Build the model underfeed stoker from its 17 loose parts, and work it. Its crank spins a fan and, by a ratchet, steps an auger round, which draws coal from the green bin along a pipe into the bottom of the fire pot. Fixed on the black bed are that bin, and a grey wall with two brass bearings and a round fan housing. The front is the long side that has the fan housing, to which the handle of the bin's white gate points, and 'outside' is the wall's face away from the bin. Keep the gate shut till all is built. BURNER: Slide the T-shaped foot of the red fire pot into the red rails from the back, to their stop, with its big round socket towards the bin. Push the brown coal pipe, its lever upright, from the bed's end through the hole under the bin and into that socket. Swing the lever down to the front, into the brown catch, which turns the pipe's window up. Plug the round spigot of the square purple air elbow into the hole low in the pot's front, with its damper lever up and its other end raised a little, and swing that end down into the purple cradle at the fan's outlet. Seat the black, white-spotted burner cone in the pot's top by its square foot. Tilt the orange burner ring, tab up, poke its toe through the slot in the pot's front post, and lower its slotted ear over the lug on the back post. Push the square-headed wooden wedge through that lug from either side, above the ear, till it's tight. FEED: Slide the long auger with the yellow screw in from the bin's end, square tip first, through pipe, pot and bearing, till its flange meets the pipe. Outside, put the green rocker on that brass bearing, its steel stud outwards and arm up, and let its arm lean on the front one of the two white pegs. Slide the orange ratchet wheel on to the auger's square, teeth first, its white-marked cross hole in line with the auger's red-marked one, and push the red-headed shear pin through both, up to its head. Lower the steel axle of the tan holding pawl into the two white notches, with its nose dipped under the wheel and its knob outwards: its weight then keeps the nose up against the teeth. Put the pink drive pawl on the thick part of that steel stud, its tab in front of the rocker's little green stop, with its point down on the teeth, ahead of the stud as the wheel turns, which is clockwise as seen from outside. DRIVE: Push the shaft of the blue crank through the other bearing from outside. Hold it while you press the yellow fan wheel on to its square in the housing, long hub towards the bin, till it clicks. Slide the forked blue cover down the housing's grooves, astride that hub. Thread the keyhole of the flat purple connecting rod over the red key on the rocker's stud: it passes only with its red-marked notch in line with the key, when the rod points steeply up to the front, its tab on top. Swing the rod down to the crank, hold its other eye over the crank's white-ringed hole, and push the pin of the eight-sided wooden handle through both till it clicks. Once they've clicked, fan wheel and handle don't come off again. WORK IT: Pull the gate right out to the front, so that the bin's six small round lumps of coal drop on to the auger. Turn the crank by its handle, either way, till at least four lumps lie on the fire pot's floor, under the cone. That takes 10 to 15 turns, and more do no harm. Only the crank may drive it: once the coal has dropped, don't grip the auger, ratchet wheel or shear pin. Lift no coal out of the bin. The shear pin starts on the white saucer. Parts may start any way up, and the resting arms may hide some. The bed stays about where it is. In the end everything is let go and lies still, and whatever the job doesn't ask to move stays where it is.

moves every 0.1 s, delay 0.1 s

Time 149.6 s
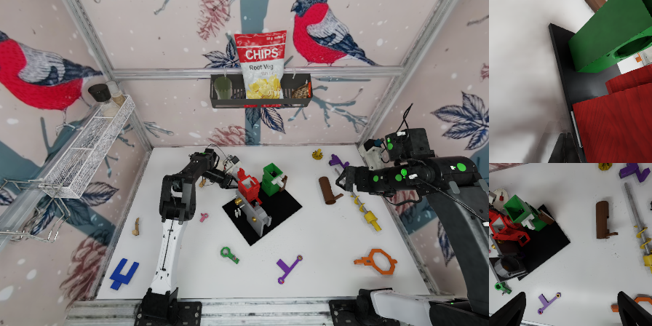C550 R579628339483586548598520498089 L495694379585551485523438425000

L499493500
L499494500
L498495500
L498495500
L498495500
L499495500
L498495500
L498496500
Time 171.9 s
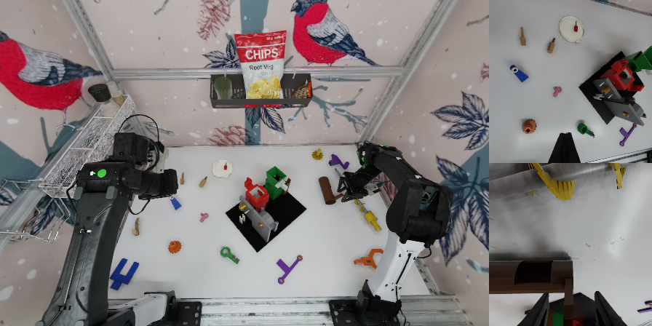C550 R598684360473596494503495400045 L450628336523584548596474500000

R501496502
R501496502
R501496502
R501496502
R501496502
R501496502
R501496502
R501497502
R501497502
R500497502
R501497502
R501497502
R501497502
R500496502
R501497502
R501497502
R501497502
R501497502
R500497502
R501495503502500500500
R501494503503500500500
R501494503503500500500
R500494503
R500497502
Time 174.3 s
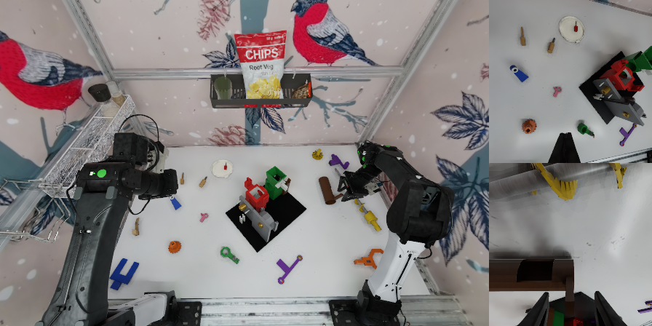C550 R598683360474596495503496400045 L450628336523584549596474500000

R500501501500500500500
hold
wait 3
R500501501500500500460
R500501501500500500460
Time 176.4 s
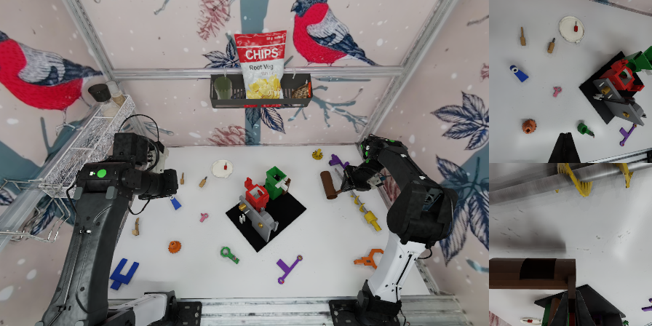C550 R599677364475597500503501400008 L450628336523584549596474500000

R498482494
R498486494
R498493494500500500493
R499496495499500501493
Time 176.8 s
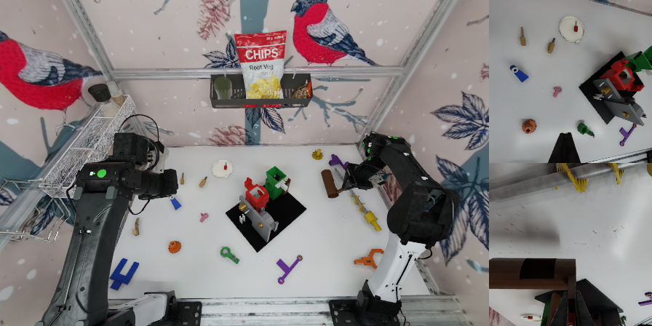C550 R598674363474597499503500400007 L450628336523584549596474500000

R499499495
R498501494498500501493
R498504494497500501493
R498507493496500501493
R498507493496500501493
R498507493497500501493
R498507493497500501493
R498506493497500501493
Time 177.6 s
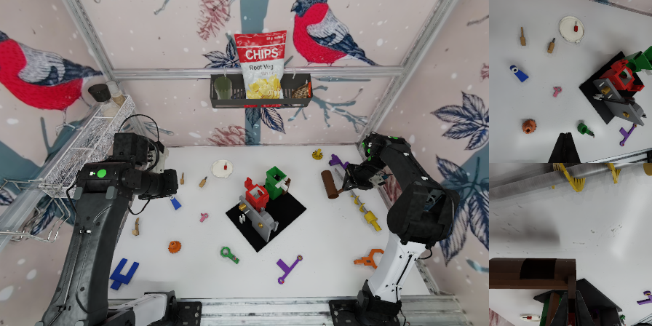C550 R598674362474597498503499400007 L450628336523584549596474500000

R499505495
R499505495
R499505495
R499505495
R499505495
R498505495
R498504496
R499503497
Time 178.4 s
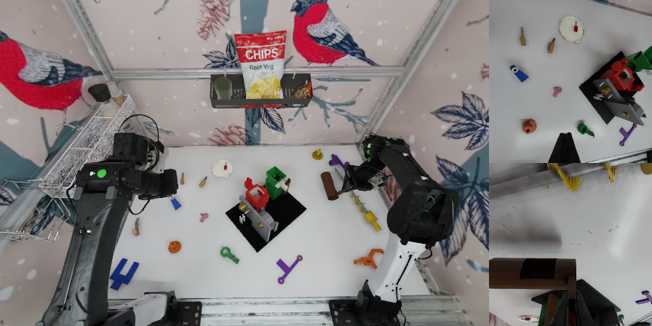C550 R598675361474596496503497400007 L450628336523584549596474500000

R499502498
R499502498
R499501498
R499501498
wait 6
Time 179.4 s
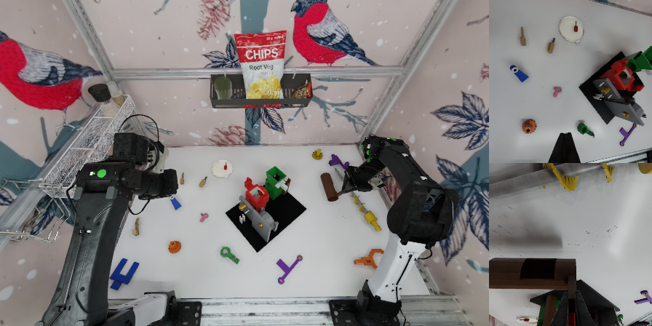C550 R598676361474596495503496400007 L450628336523584549596474500000

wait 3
R501492504
R502485508
R499474514502495500493
R495470519503490501493
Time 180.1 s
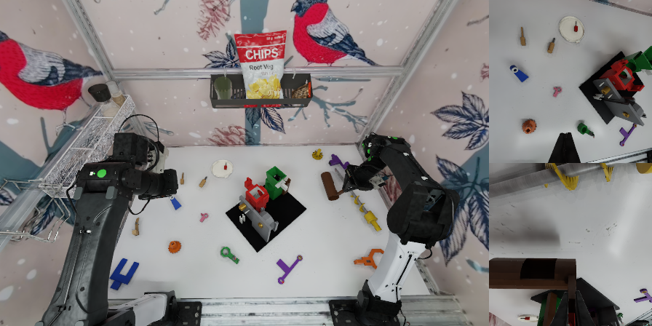C550 R599671363474597498503499400007 L450628336523584549596474500000

R490481516504484501493
R485491512505479502493
R484500508506476502493
R486501511509474501493
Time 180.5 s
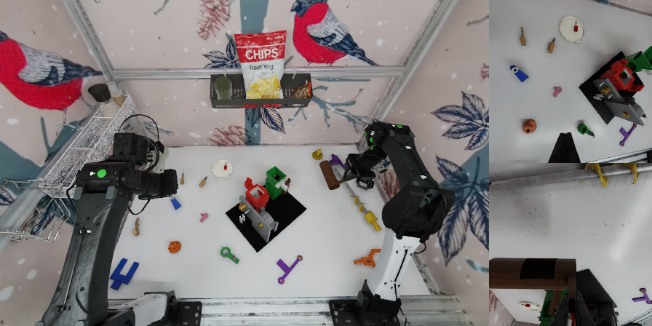C550 R597665368475597502516506401007 L450628336523584549596474500000

R488502514511473500493
R489502517514472500493
R489501519515472499493
R488501519516472499493
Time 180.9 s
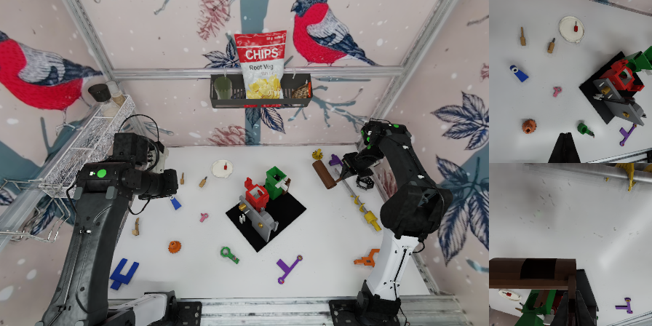C550 R595665370475597505541515410007 L450628336523584549596474500000

R488499518517472499493
R487498518517472499493
R488494519519472498493
R487489520520472498493
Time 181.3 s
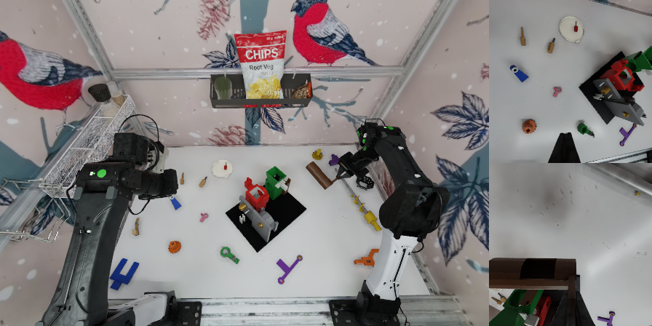C550 R593667372475597507560521423007 L450628336523584549596474500000

R487488520521472497493
R487487520521472497493
R487487519521472497493
R487487520522472497493
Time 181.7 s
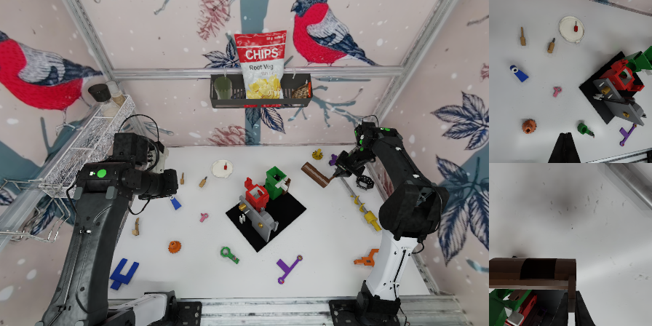C550 R591668376475596513577528443007 L450628336523584549596474500000

R486487520522472496493
R486486520522472496493
R486485521523472496493
R486485521523472496493
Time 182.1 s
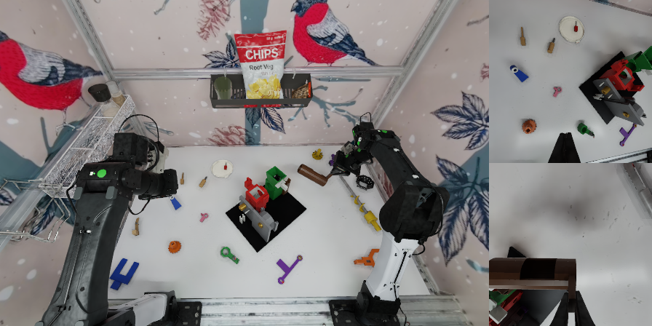C550 R589668379475595520589531467007 L450628336523584549596474500000

R486485521523472495493
R485484522523472495493
R485484522523473495493
R485484521523473494493
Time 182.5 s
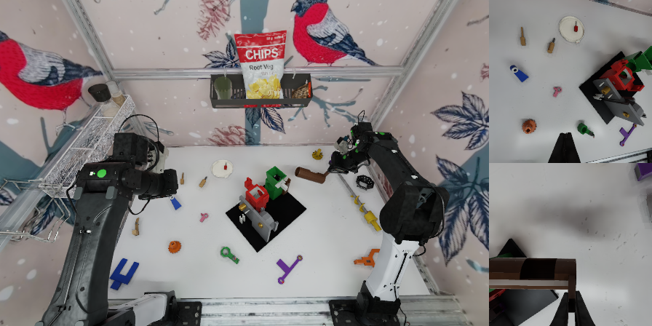C550 R587669383474592528596528498007 L450628336523584549596474500000

R485484521523473494493
R485482521524473494493
R485482522524473494493
R485482521524473493493
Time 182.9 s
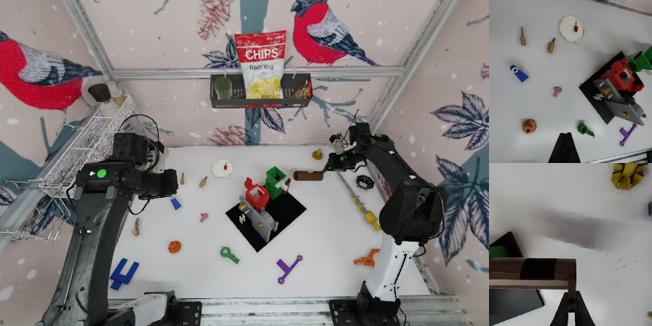C550 R585669387473590534596521520007 L450628336523584549596474500000

R484479522525473493493
R482478522526473493493
R476478530525475494493
R471479538523476496493
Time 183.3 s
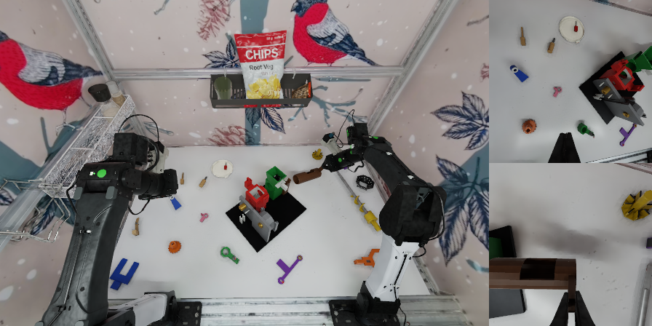C550 R582668391471586542588507546007 L450628336523584549596474500000

R467483541518480498493
R466491541513484499493
R474501529508489500493
R479498515506494501493
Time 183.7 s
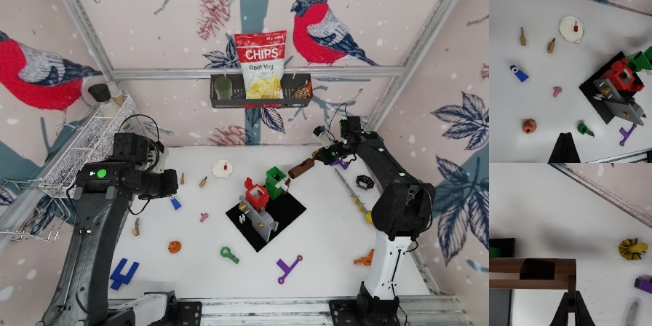C550 R575664400467582548581498559007 L450628336523584549596474500000

R484488506508498502493
R487487505508499502493
R488488504508500502493
R491482508509500502493
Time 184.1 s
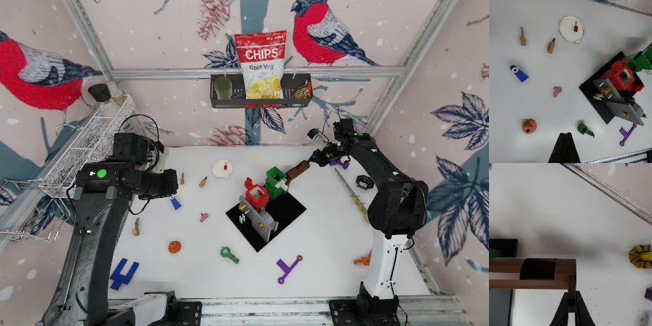C550 R571668399466582546579498562007 L450628336523584549596474500000

R493479510510500502493
R495482510508500501493
R495487508506500501493
R496491507505500501493
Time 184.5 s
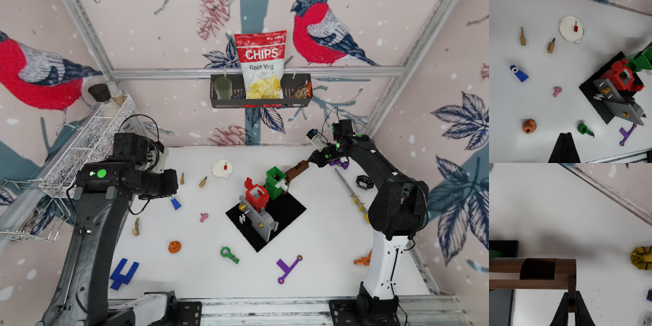C550 R571668400466582547579498561007 L450628336523584549596474500000

R496493506504499501493
R496496506503499501493
R496498506502499501493
R496499505
R496499505
R496499506
R496499506
R496499506
R496499506
R496499506
R496499506
R496499506
R496499505
R497500504
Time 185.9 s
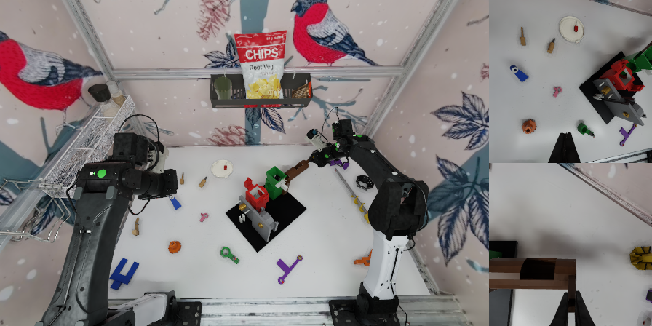C550 R571668400466581548579497561007 L450628336523584549596474500000

R497500503
R498501502
R498501502
R498501502
R498501502
R498501502
R498501502
R498500502
R498500502
R498500502
R498500502
R497497502
R496494503502499501493
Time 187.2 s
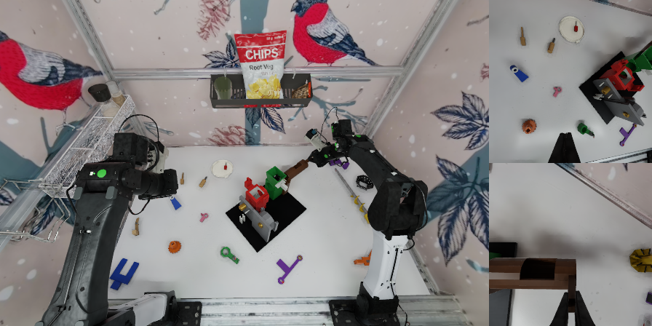C550 R570668401466581548579497561007 L450628336523584549596474500000

R494490503503499501493
R493487502504500501493
R494487502504500501493
R496487502504500501493
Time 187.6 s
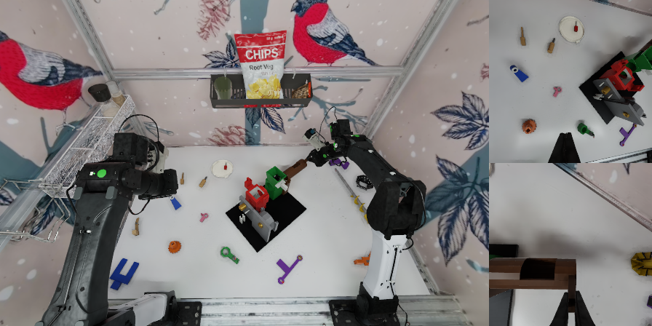C550 R568668401465580548578496562007 L450628336523584549596474500000

R499488501503500501493
R500489500
R501492499502501500493
R501495498501501500493
R501498497499500500493
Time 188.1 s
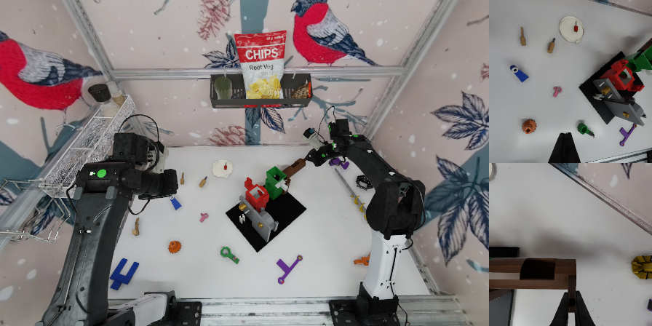C550 R568667402465580549578496562007 L450628336523584549596474500000

R502499496
R502499496
R502499496
R502499496
R502499496
R502499496
R502499496
R502499496
R501499496
R501498497
R501498498
